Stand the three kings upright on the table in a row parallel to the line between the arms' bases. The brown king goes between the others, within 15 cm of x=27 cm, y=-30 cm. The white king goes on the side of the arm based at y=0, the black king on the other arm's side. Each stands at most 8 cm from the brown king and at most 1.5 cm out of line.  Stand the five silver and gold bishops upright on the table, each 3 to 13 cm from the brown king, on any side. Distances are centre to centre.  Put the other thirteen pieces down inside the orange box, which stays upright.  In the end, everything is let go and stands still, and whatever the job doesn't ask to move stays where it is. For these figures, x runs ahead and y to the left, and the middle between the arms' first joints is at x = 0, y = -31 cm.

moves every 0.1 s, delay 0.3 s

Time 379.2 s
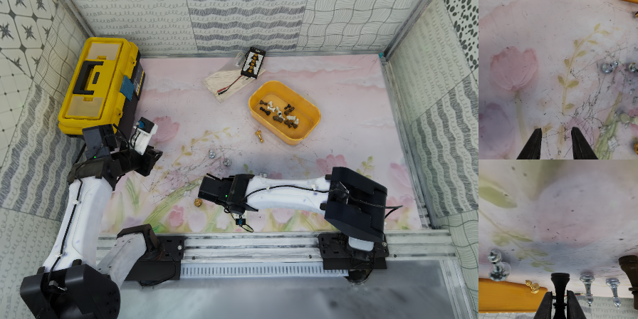C569 R494700310503585552400503500012 L432680325530579554588498453027

R495491500500499503490
R495491500500499503490
R495491500500499503490
R495491500500500503490
R495491500500500504490
R493497498500500503490
R491501497500500503490
R490505497500500503490
R491507497
R494508499
R496510499
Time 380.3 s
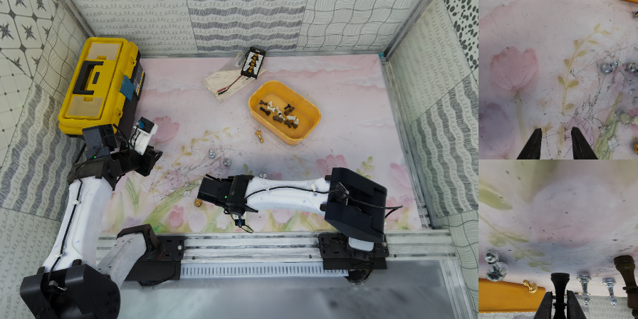C569 R493700309501585553400502499012 L432680325530579554588498453027

R497511499
R499513499
R500512499
R500511499
R500510499
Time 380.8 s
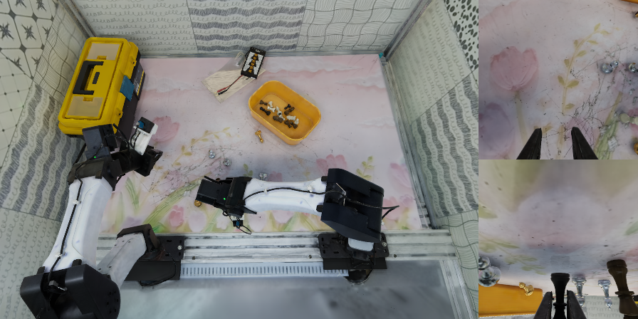C569 R491702309500585553400501499012 L432680325530579554588498453027

R500509499
R501508498
R501508498
R502507498
R502507498
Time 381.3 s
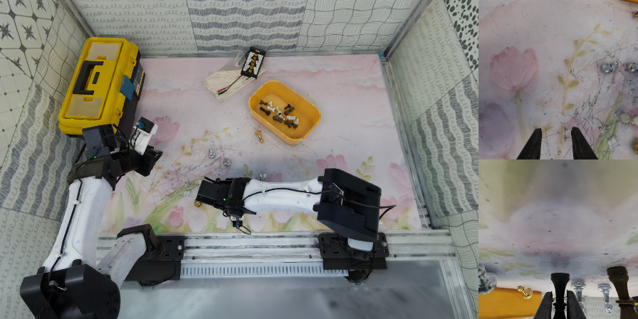C569 R491704309500585553400501499012 L432680325530579554588498453027

R502507498
R501507499
R501507499
R501506499
R501504499
R501504499
R501504499
R501504499
R501504499
R501503499
R501503499
R501503499
R501503499
R501503499
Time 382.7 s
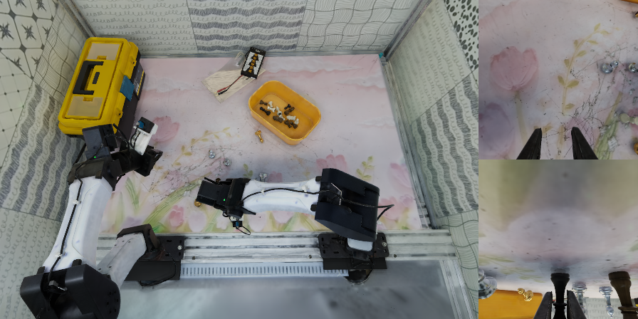C569 R491705309501585553400501500012 L432680325530579554588498453027

R500502499
R500502499
R500502499
hold
hold
hold
R500502499499500500525
R500502499499500500525
R500501499499500500519
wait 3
R499495499
R499491500
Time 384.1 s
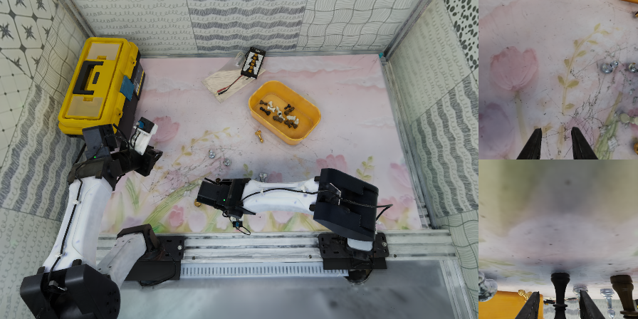C569 R491705309501585553400501500036 L432680325530579554588498453027

R499482500
R498473500
R497469501
R496468501501500503500
R498473500501500503500
R498478500501500503500
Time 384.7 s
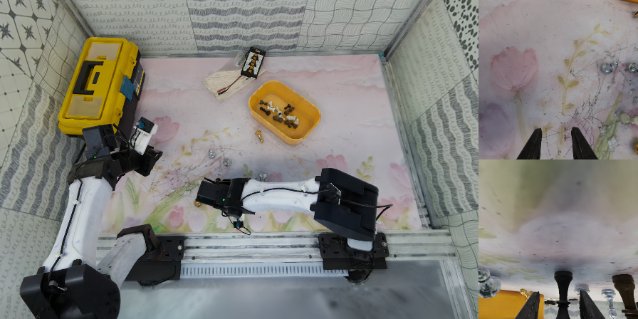C569 R492704309503585552400503500036 L432680325530579554588498453027

R497481501501500503500
R496482501501500504500
R495482502501500504500
R495482502501500504500
R495482502501500504500
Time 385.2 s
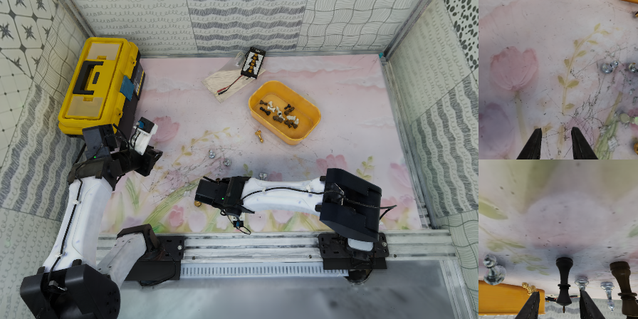C569 R492701309503586552400504500036 L432680325530579554588498453027

R495482502501500504500
R495482502501500504500
R495482502501500504500
R495482502501500504500
R495482502501500505500
R495484502501500504500
R497489501501500503500
R498495501
R499497500
R500497500
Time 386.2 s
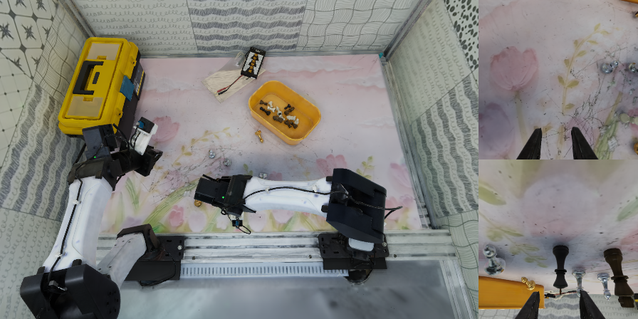C569 R491698309501585552400501500036 L432680325530579554588498453027

R500497500
R500497500
R499497500
R500497500
R500497500
R500497500
R499497500
R500497500
R500489501
R500482501
R514482503497503501500
R528486505494506501500
R533493504493507500500
R540507505491508498500
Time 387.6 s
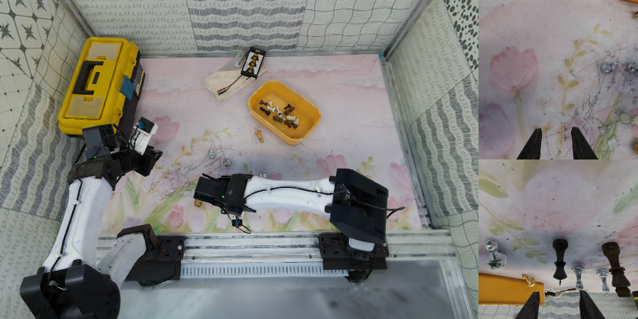C569 R491694309500585552400500500036 L432680325530579554588498453027

R538517503491507498500
R536520502491507498500
R526515502493506499500
R516512502495504501494
R513513501496503501494
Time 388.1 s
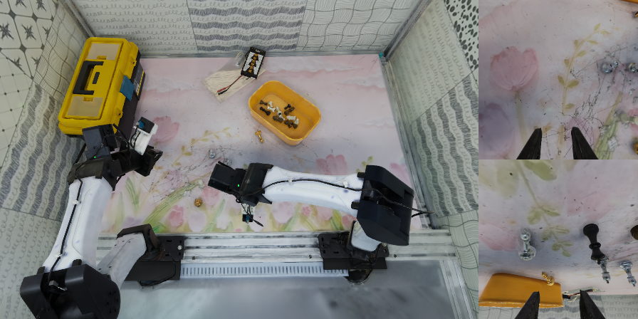C569 R505694311505590544400501509036 L432680325530579554588498453027

R513514501497503501500
R511512502497503501500
R509510503498503501500
R506508503
R505509502
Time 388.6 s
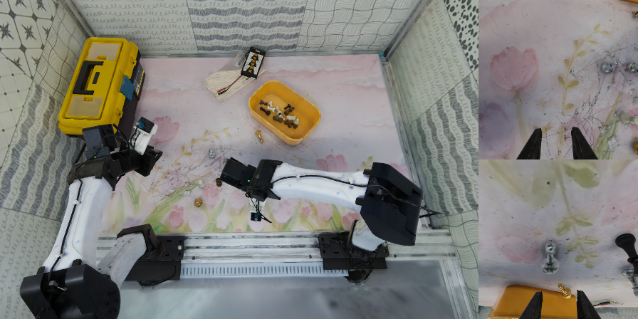C569 R510698311507592539401501513031 L432680325530579554588498453027

R504511501
R504512501
R504510501
R504508502
R504507502
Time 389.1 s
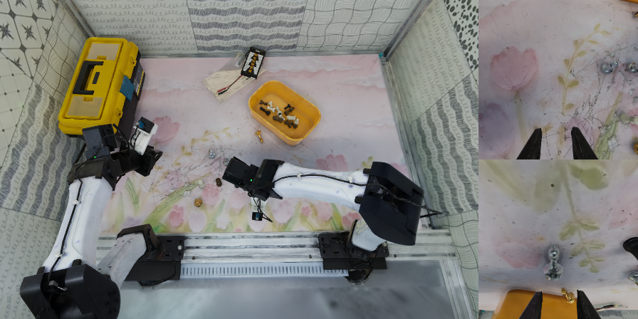C569 R511699311506592539401500514031 L432680325530579554588498453027

R505508501
R505508501
R505508501
R505507501
R505507501
R505507501
R506508501
R506507501
R505507501
R505507501
R505507501
R506507501
R506507501
R505507500
R504506500
R503506500
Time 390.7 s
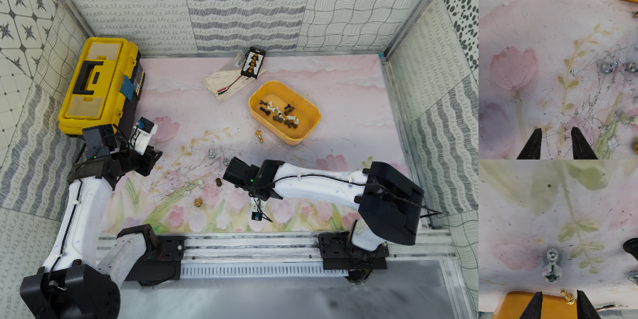C569 R511700312505592539401499515031 L432680325530579554588498453027

R503506500
R503506500
R503506500
R503506500
R503506500
R503505500
R502504500
R501503500
R501503500
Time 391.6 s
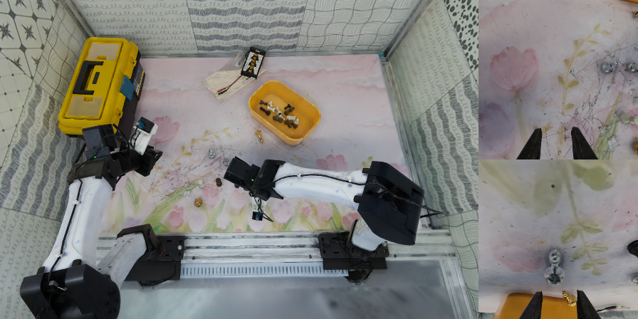C569 R511700312506592539401500515031 L432680325530579554588498453027

R501503500
R502510500499502499500
R503515499499505499500
R504518499499506499500
R503517499499506499500
R502511500500505500500
R500509501500503500500
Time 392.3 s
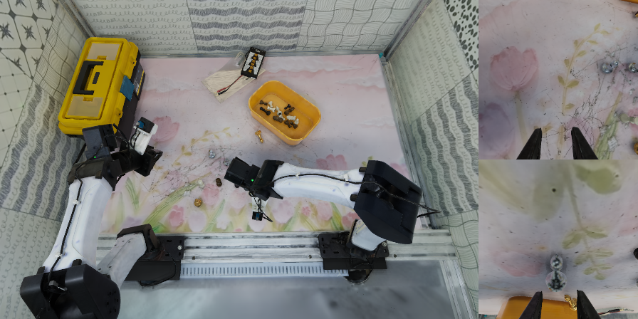C569 R512704312508592538402501518031 L432680325530579554588498453027

R501509501
R501511501
R501510500
R501509500
R500507501
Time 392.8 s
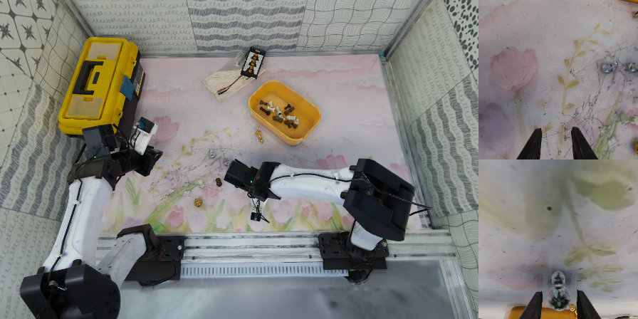C569 R512707312508592537402500522031 L432680325530579554588498453027

R500506500
R501505500
R501504500
R502503500
R501503500
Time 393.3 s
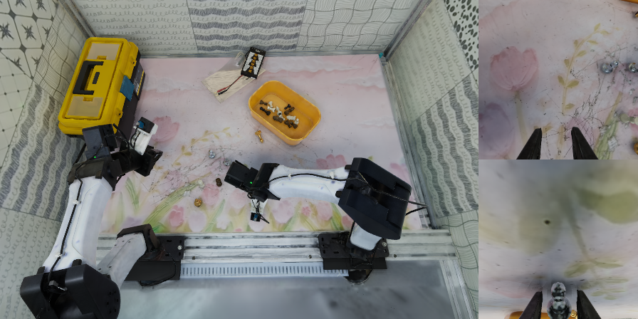C569 R512709312508592537402500522031 L432680325530579554588498453027

R501503500
R501503499
R501503499
R501503500
R501503500
R501503499
R501503499
R501503499
R501503500
R501503499
R501502500
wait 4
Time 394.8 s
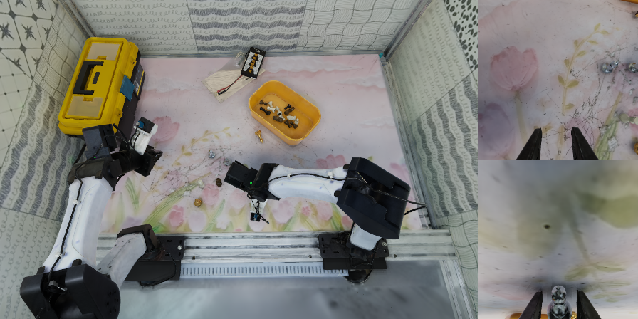C569 R512710312509592537402501522031 L432680325530579554588499453027

hold
hold
hold
hold
R501500500500500500470
R501500500500500500470
R501501499500500500488
R501501499500500500488
R501501499500500500488
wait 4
R501492500
R501483499
R500463499500501501490
R498442499499502502490
R489431499497506510490
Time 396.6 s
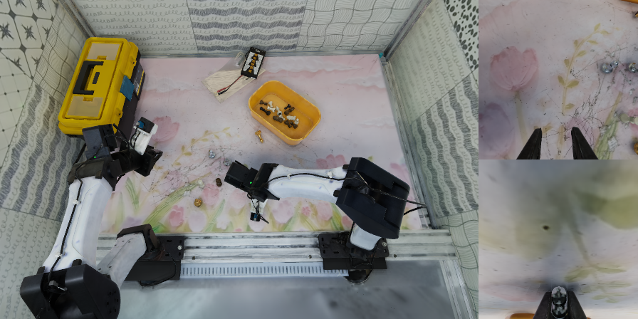C569 R513710312509592537402501522013 L432680325530579554588499453027

R486433496494509516490
R490453490490512517490
R491470487487514517490
R488482486487514519490
R483484488487515522490
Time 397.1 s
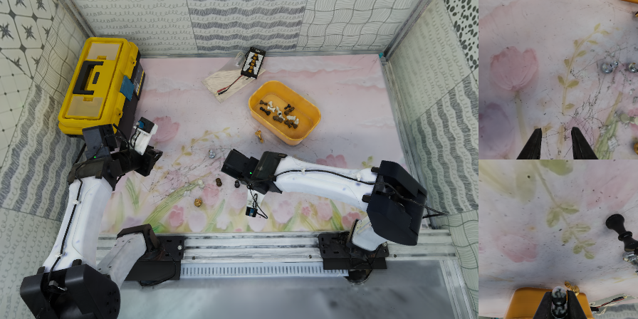C569 R509691312501594533405491530013 L432680325530579554588499453027

R479483490489515524490
R478485490489516525490
R477487490489515526490
R476487491489515526490
R473485492489516527490
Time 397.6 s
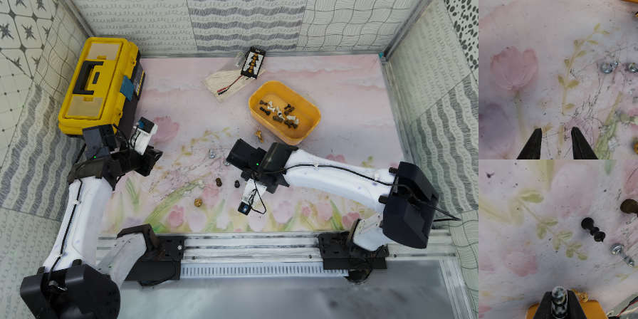C569 R507689308489598519415481549013 L432680325530579554588499453027

R471483493490516528490
R470482493490516528490
R470481494490515529490
R469479495490515529490
R469478496490516530490
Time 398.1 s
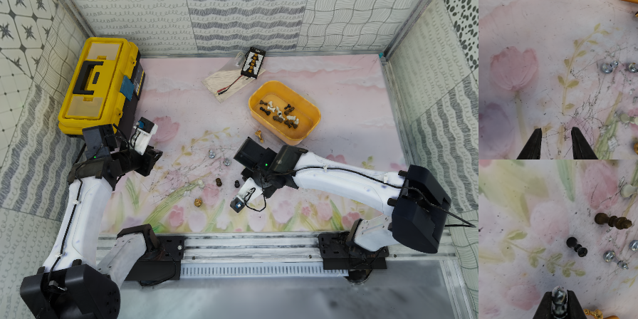C569 R502691304469595509433472569013 L432680325530579554588499453027

R468476497491516530490
R468475497491516530490
R467474498491516531490
R466472498491515531490
R465471498492515532490
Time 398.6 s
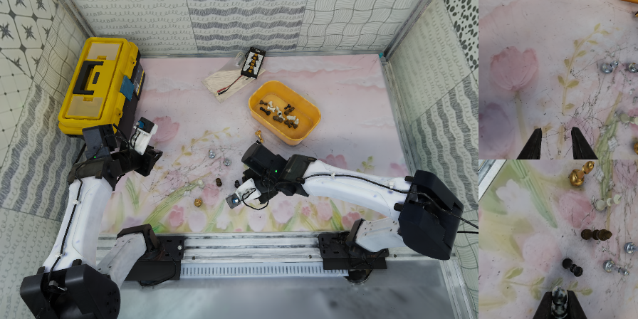C569 R497693300449586505457469585013 L432680325530579554588499453027

R464468498492515532490
R464466497492515533490
R463464497493514533490
R464462498493515534490
R464462499493515534490
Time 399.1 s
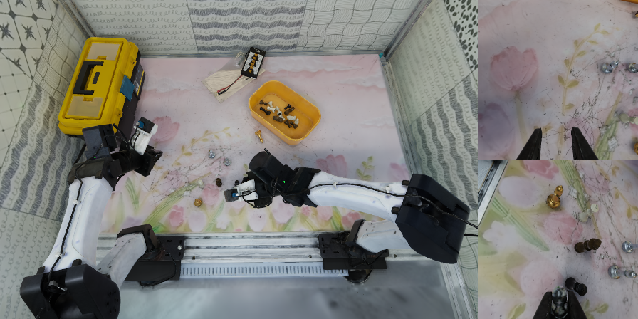C569 R492695298432573508484475595013 L432680325530579554588499453027

R465465500493516533490
R467469502493517532490
R468477502493517532490
R469482503493518532490
R473489505496515530490
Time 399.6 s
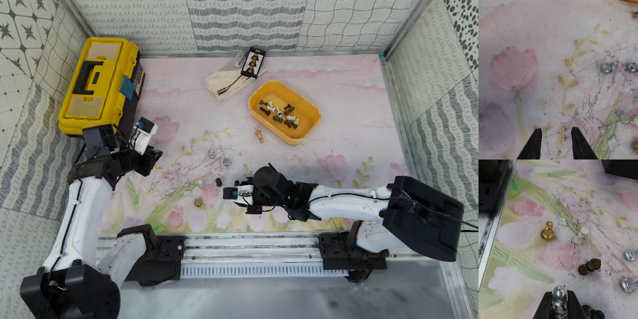C569 R485694295418555514508486599013 L432680325530579554588499453027

R476489507498512527490
R479484508501510526490
R480474508503507523490
R485479505503504518490
R489484504503503514490
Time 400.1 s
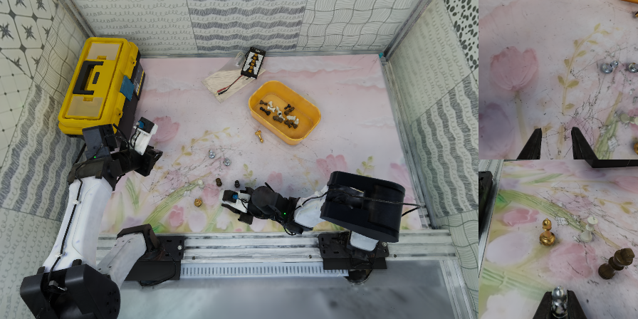C569 R480705293413543523526499597013 L432680325530579554588499453027

R490488503503502512490
R491491502503501509490
R493494501502501507490
R493495500502500505490
R494498500502500504490
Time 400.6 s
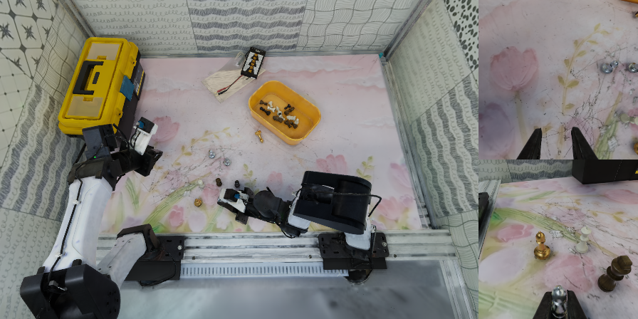C569 R478705295409532527529501596013 L432680325530579554588499453027

R494501500501500503490
R495504500501500503490
R495504499
R496504499
R497503499
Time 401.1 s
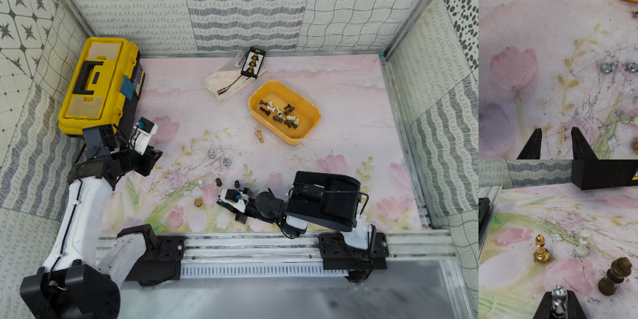C569 R477705295408528527529501596013 L432680325530579554588499453027

R497504499
R497504499
R497504499
R497504499
R497504499
R497504498
R499504498
R499504498
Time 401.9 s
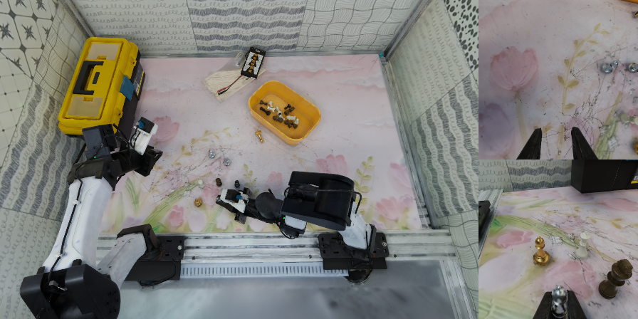C569 R476705295407526528529501596013 L432680325530579554588499453027

R499504498
R499504498
R499504498
R500504498
R500504498500500498524
R500504498500500498524
R500503498500500499519
R498491501501500503500
R498490501501500503500
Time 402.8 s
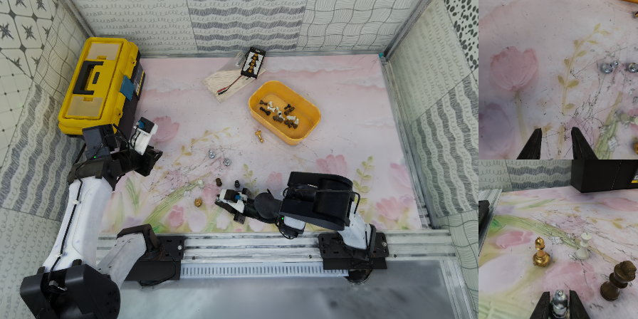C569 R476708294409530527529501596035 L432680325530579554588499453027

R497490501501500503500
R497486501501500503500
R498481501501500503500
R498471501501500503500
R497461501502500504500
R496456501503500506500
R495457502503500507500
R497470501502500506500
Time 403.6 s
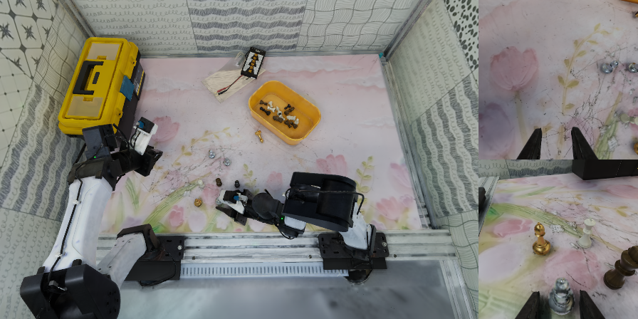C569 R477707294410534527529502596036 L432680325530579554588499453027

R498477501502500506500
R497478502503500507500
R496476502503500508500
R496474502503500508500
R496474502503500508500
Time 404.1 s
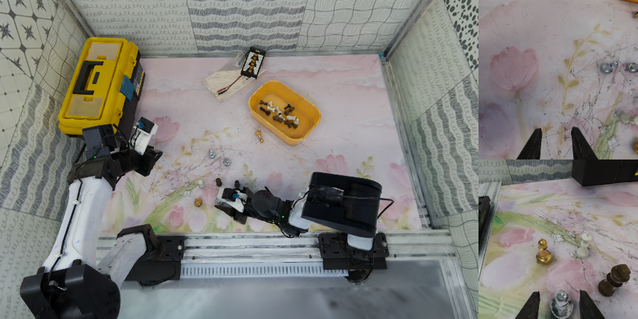C569 R477702294410535527529502596036 L432680325530579554588499453027

R495474502503500509500
R495472503504500510500
R494471503504500510500
R494471503504500510500
R494471503504500510500
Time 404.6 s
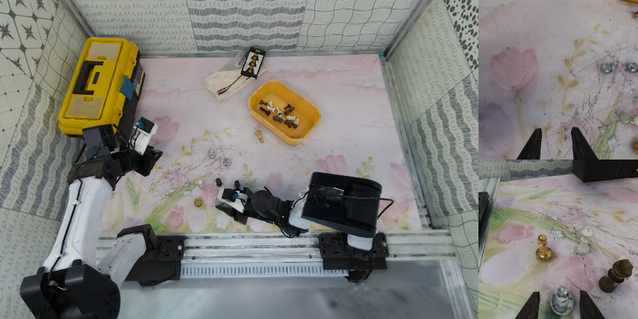C569 R477703294411536527529502596036 L432680325530579554588499453027

R494471503504500510500
R494471503504500510500
R495472502504500510500
R496477502503500508500
R497486501502500505500
R499492501501500503500
R499494501
R499494501
R499494501
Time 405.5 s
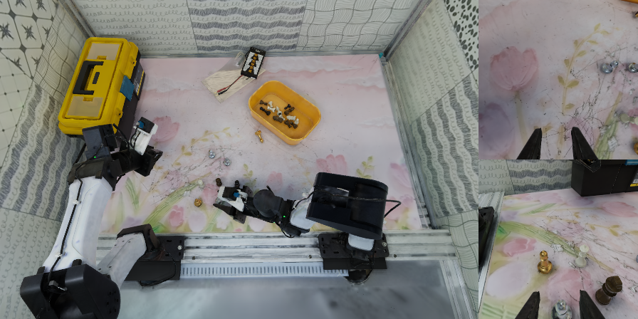C569 R476698294409530527529502596036 L432680325530579554588499453027

R499494501
R499495501
R499494501
R499495501
R499495501
R499486501
R499478501
R507474513500506501500
R515479525499512499500
R517492526497513496500
R522504533496516494500
R526510537495518493500
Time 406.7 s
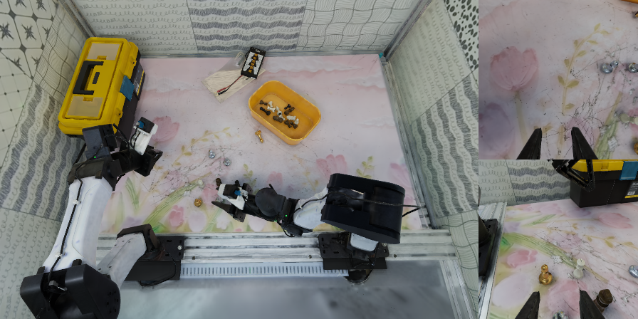C569 R476688296408524530531501595036 L432680325530579554588499453027

R526510538495518494500
R527508540495520495495
R527507540496520495495
R525506538496519496500
R525504540496520497500
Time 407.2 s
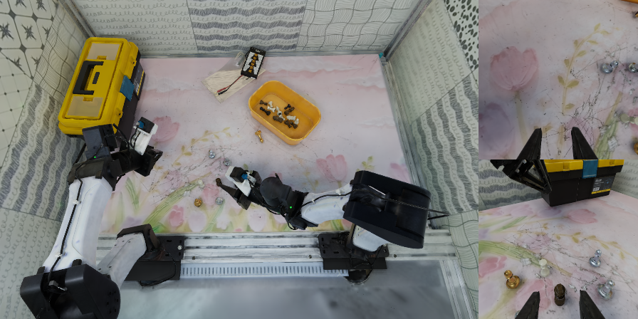C569 R484688309417530547550503586034 L432680325530579554588499453027

R524500542497520498500
R522497541498519498500
R523496542498520498500
R524497543498521498500
R523498540498520498500
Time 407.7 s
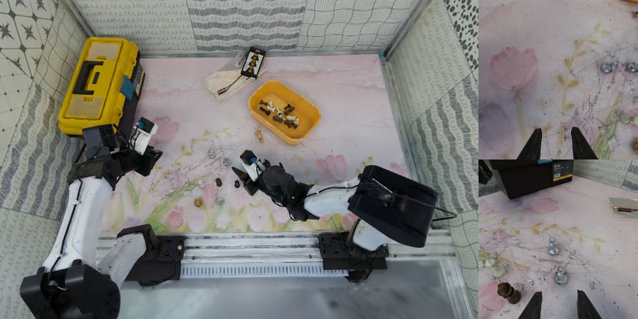C569 R494691323433537564570503572032 L432680325530579554588499453027

R524501541497520498500
R525506541497520497500
R525509539496519497500
R524515537496519496500
R523517532496517496500
